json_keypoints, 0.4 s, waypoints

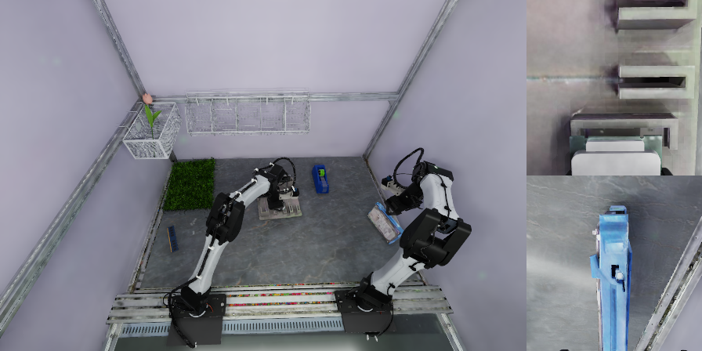R 296 -482 149, 5 1 -100, 32 -95 1, 61. L 398 -19 36, 3 -33 -94, -100 -8 0, 43. Camera -110 73 889, 63 -2 -77, -3 -100 0
{"right": {"points": [290.3, -483.1, 268.9, 283.0, -443.9, 148.7, 308.9, -520.4, 149.3]}, "left": {"points": [394.8, 20.4, 149.3, 366.9, -22.1, 36.2, 429.4, -16.9, 36.2]}}

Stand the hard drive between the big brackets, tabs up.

{"right": {"points": [291.4, -481.9, 257.7, 281.5, -443.8, 137.6, 306.9, -519.4, 137.9]}, "left": {"points": [392.8, 20.8, 150.4, 385.6, -20.4, 37.5, 405.5, -18.6, 37.3]}}
